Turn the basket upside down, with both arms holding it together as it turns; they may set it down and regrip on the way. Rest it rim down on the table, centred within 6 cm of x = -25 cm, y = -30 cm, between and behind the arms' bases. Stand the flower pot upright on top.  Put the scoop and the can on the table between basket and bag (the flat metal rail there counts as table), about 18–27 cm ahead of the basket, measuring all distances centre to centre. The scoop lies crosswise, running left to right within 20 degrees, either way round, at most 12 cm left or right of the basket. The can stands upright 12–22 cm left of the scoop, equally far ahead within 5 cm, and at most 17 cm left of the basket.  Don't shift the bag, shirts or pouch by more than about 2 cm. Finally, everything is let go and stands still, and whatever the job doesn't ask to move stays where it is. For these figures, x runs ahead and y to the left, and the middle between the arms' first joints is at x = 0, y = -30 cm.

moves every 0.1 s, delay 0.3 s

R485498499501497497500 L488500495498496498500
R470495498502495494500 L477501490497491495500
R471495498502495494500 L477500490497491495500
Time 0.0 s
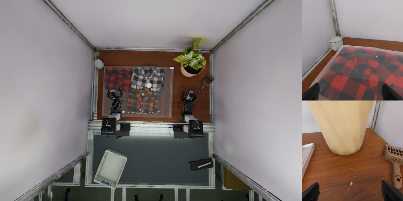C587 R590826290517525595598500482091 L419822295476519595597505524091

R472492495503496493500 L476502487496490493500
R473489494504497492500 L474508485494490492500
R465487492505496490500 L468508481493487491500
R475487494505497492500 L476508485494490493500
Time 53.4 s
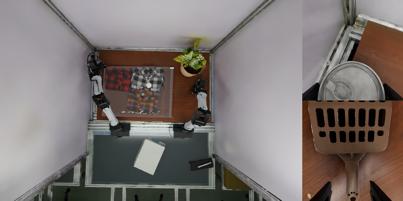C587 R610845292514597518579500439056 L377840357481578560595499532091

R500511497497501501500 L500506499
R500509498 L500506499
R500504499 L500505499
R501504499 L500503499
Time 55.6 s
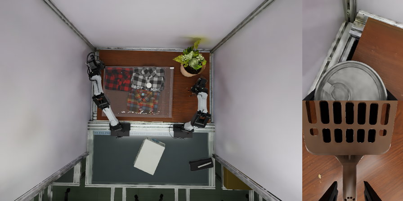C587 R608835291513598516580499440038 L378837355482580557595499532076

R477475480502489500490 L517442496509510503490
R473475476502486500490 L526447491508514503490
R467475469502484500490 L534450486508518502490
R473478476502487501490 L528450494510516503490
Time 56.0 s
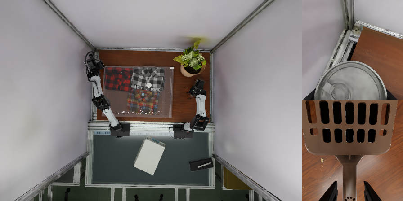C587 R602832286512598515584498446038 L379828354482578560595499531076

R474479476502486501490 L529448495512517503490
R472481474502485501490 L530449494512518503490
R466482467501482501490 L534451489512520503490
R473482475501485502490 L526451496512516503490
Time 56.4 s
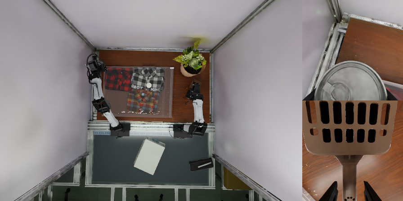C587 R594828279511598517590498456038 L387826348490580559598498519076

R475483476501485502490 L529451495513518502490
R473486475501484502490 L532452491513519502490
R469487470501482502490 L536456484511521502490
R467486470501480502490 L540455482511522502490
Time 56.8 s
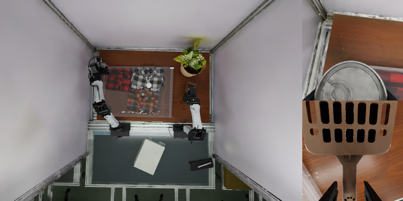C587 R586824271509598518595497470038 L396823343499580560600497504076

R469487472501480502490 L542454482512523501490
R470489474500481502490 L541458480511523501490
R470491474500481502490 L541461477510523500490
R471491474500481503490 L541464475510523500490
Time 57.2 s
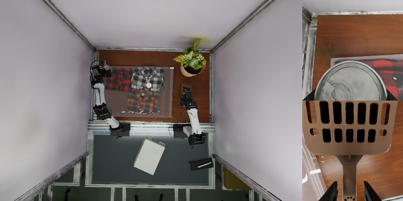C587 R577822264506598520599497486038 L405820337509580560599497488076

R472492474500481503490 L542467473509523500490
R473493475500481503490 L543468471509523499490
R474494475500481503490 L543469471509524499490
R474494475500481503490 L543470469508524499490
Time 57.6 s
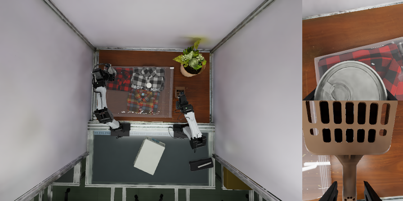C587 R568821258502598520600497505038 L416816329521579558595497470076

R476494474501482503490 L542472467508523499490
R477493474501482503490 L542474466507523498490
R478494474500482503490 L542476464507523497490
R485494481500487502490 L532477474507518497490
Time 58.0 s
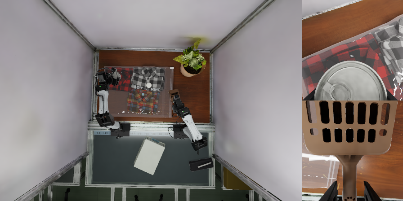C587 R559821252498598520597497523038 L427814320532578553588497452076

R487495480500486502490 L531478473507518497490
R488495477500485502490 L532479470507519497490
R485495473500483503490 L537480464506521497490
R489494479500487503490 L531480470506517496490
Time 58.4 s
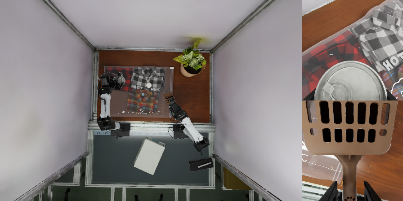C587 R553821246495598519592497539038 L437813310541578547578497438076

R490495479499487503490 L531480470506518496490
R490496477499485502490 L531482467506518496490
R488496472499482502490 L535484460506520496490
R492495478500486502490 L530483467505517495490
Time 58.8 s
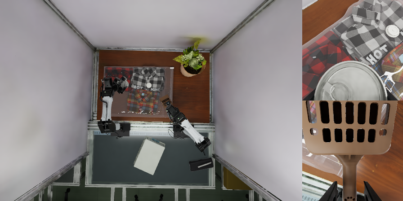C587 R548821241492598519586497551038 L445812302547578541568497427076

R493496478500486503490 L528482466505517495490
R493497477499485503490 L528484465505518495490
R490498473499482503490 L532486457505520495490
R493497479499486503490 L527486464504517495490
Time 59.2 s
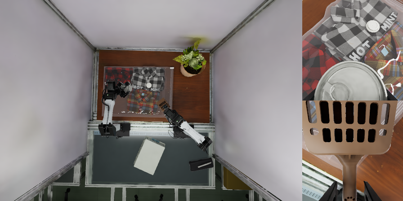C587 R545822235490598517578497563038 L452812293552579533557498418076

R493498478499486502490 L525485464504517494490
R493499477499485503490 L525487462504518494490
R490501473499483503490 L528489454503520494490
R493499480500487503490 L524488461503517494490
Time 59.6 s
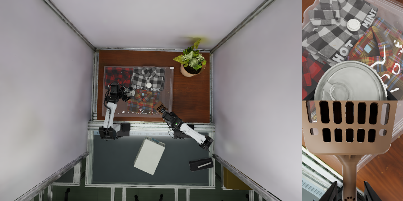C587 R542822229488598515568497573038 L459812283556579526544498410076

R492499480500487504490 L522487461503517494490
R490500479500486504490 L522489459502517494490
R488503475499483504490 L525491451502520494490
R490500481499487505490 L520490461501516493490
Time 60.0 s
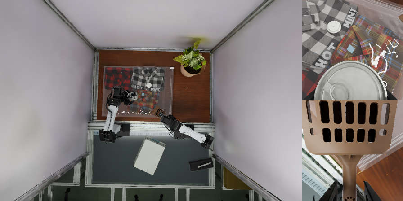C587 R540824223487598513557497582038 L465813273559579518530499405076

R491501481499487505490 L518491460501516493490
R490503478499486505490 L518493459501517493490
R488505473499482504490 L521495450500520494490
R488507471499482504490 L521495446500521493490
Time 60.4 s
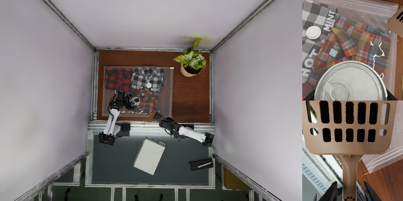C587 R538826217486598511545497589038 L470813262561579509516499401076

R488508470498482505490 L519495447500521493490
R490509470498483504490 L516496449499520493490
R491510470498483504490 L515498448499521493490
R490512469498482504490 L514499448499521493490
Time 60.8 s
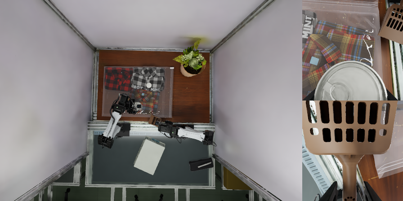C587 R535830209484598508528497596038 L475815250561579498498499400076

R491513470497484505490 L512500450498520493490
R492518478497489505490 L510500450498520494490
R493523485497493505490 L508502450498520494490
R493523490497496505490 L507502452498519494490
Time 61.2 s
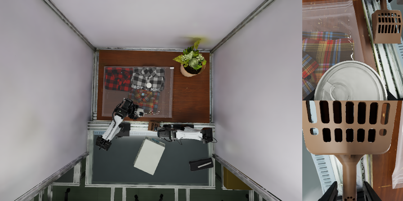C587 R534834201484599505511497599038 L478817238559579488480499402076

R492520491497497505490 L504503452497519494490
R489515492497498507490 L503504453497520493490
R489512493497498506490 L503504457497519493490
R493506495497499505490 L501505456497519493490
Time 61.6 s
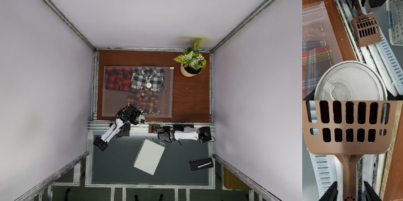C587 R535843197485599504502496600038 L480820224555580475461499408076

R495502495497499503490 L500505456497520493490
R495501496497499503490 L499504459497518493490
R496501496497499503490 L497508460497518493490
R496501496497499503490 L495512461497518493490
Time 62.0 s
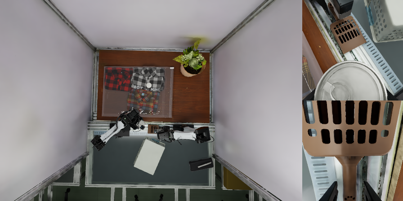C587 R533848196482598503501497600038 L479826210547580463442497419076

R497501495497499503490 L495513463496517493490
R497501495497499503490 L498515475496511494490
R497501496498499503490 L503514486496506493490
R497501496498499503490 L505513492496503493490
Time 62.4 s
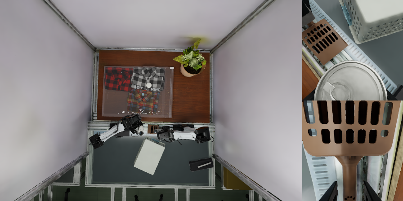C587 R533848196482598503501497600038 L477832198539580455427497432076

R497501496497499502490 L506511493496502493490
R497501496497499502490 L506507493496502493490
R497501496497499502490 L506501493496502493490
R497501496498499502490 L505500493496502494490
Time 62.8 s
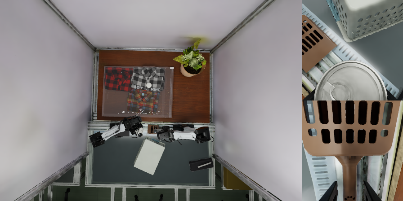C587 R533848196481598503501497600038 L475839195536580452423497436076

R497501496498499502490 L503500493496502495490
R497501496498499502490 L501502493496502497490
R497501496497499503490 L499504493496502498490
R497501496497499502490 L496506494497501499490
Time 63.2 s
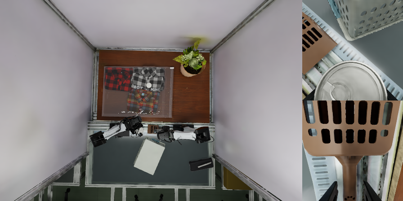C587 R533848196481598503501497600038 L476842195538580453423499436076

R497501496497499502490 L494506494497501500490
R498501496498499502490 L493506494
R498501496498499502490 L493506494
R498501496498499502490 L493506494
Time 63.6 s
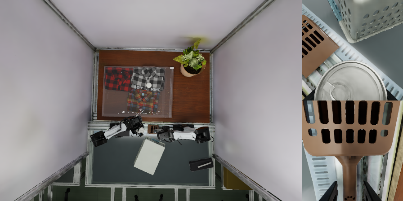C587 R533848196481598503501497600038 L478842195540578452423500437076

R498501496497499502490 L493506494
R498501496497499502490 L493506494
R498501496497499502490 L493506494
R498501496498499502490 L493506494
R498501496498499502490 L493506495
R498501496498499502518 L493506495498501501516
R498501496497499502518 L493506495498501501516
R498501496497499502517 L493505495498501500515
R500502495497499501500 L495502495
R500502495497499501500 L497499497
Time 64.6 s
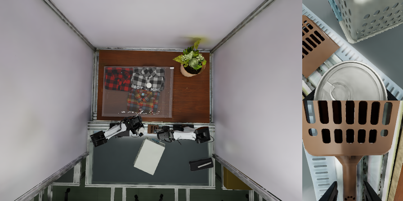C587 R532848196481598503501497600039 L478842195540578452423500436076

R500502495497499501500 L499497497
R500489495497499501500 L498488499
R500477495497499501500 L497480501
R501462506496503499500 L495463504
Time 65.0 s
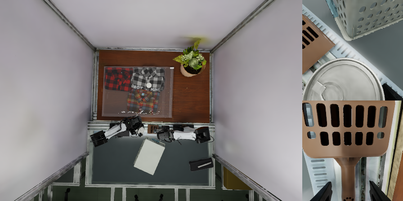C587 R532848196480598504502496600055 L476844194539578451423499437090

R500448518495507498500 L495449507
R505452529494511496500 L502450511497496500500
R516463533494511493500 L507459513495491501500
R524473531493509491500 L510469514493488503500
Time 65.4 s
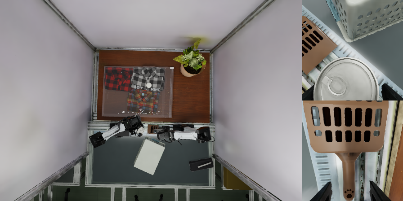C587 R531843197481598503504498600055 L476838196541578452423502437091

R525474529492509493500 L516473519492485502500
R523472528491510496500 L522473523492483500500
R521473524491509497500 L524475524492482498500
R522474523491509498490 L525475527493482497500
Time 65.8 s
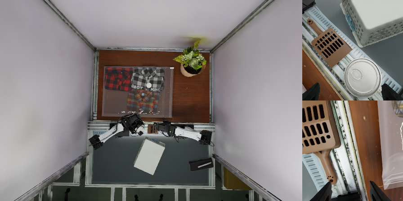C587 R533833210486599502524501597055 L480826202547576456428504431091

R523475523492509499490 L527474530493481495500
R522475522492509500494 L527474531494481495500
R523476523494509501500 L526474532494481494500
R523476523495510502500 L525474534494481494500
